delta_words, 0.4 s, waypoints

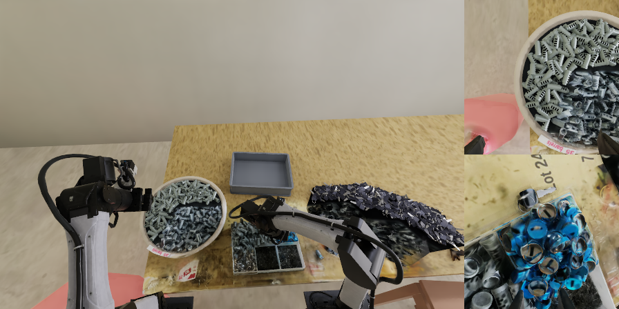R 163 808 309, 35 91 22, 89 -25 -37, 26. L -320 581 326, -3 87 48, 100 1 4, 92. Camera 896, -2 75 66, 100 2 0

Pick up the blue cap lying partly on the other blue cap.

R down 11 away 2 tipright 1 close 1 L right 0
